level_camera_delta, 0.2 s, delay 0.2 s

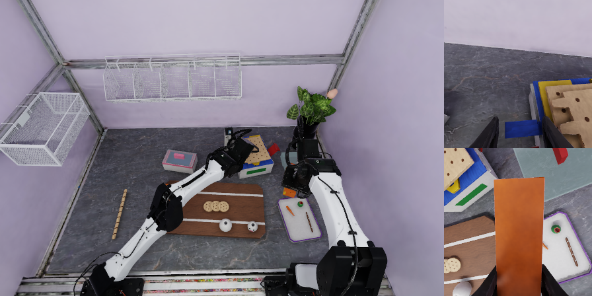R 246 716 421, -2 93 36, 94 14 -32, 42. L 22 776 643, -13 49 86, 99 -1 15, 45. Camera 881, -1 77 64, 100 1 0

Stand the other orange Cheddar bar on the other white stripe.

R500500500500500500458 L499467490500503501501
